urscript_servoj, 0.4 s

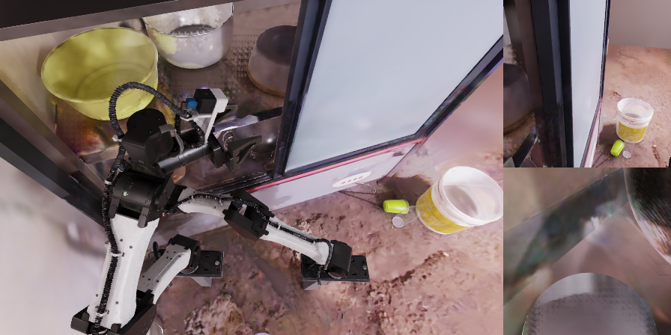R joints 72 167 142 6 14 4, 272 470 52, 51 80 -31, 84 -54 1, 48. L joints -16 48 79 -33 42 0, 181 62 479, 53 -85 -3, -85 -53 3, 91. Camera -163 46 909, 50 0 -87, 3 -100 2
servoj([1.2537, 2.9090, 2.4811, 0.1067, 0.2404, 0.0715]) # right
rq_move(125) # right
servoj([-0.2717, 0.8314, 1.3702, -0.5835, 0.7345, 0.0018]) # left
rq_move(7) # left

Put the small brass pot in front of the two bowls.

servoj([1.2575, 2.9191, 2.4801, 0.1026, 0.2444, 0.0709]) # right
rq_move(65) # right
servoj([-0.2731, 0.8314, 1.3702, -0.5835, 0.7345, 0.0017]) # left
rq_move(4) # left
